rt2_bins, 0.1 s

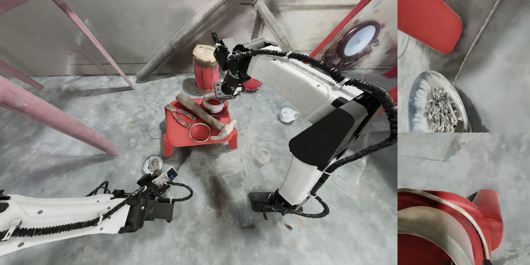R 427 -107 177, 35 3 -94, 15 -99 3, 24. L 121 198 22, 76 6 -65, -53 -52 -67, 5. Camera 41 5 564, 47 0 -88, 0 -100 -1

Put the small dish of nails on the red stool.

0 128 128 135 130 125 128 192 128 128 131 128 128 128 255
